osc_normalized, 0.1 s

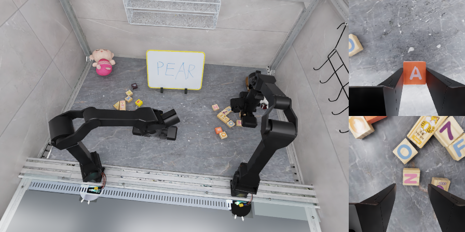R 322 -338 60, -3 0 -100, 100 -4 -3, 43. L 203 67 47, 35 2 -94, -4 -100 -4, 26. Camera -184 -38 819, 53 3 -84, 9 -100 2

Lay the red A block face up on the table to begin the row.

[0.000, 0.000, 0.000, 0.000, 0.000, 0.000, -0.03, -0.005, 0.016, -0.036, 0.002, -0.003, 0.028, 0.56]
